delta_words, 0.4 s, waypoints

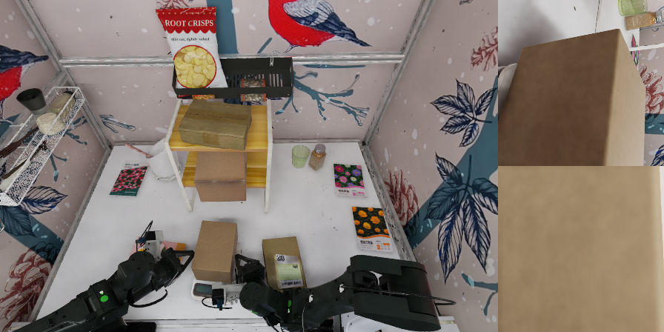R -39 783 292, -51 38 77, 2 -89 46, 46. L -176 755 313, 60 45 67, 49 -86 13, 0. Camera 876, -1 76 65, 100 1 0

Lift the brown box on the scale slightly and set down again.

R right 19 down 4 away 6 tipaway 1 cw 3 tipright 2 close 1 L left 13 down 23 near 6 tipnear 3 tipleft 4
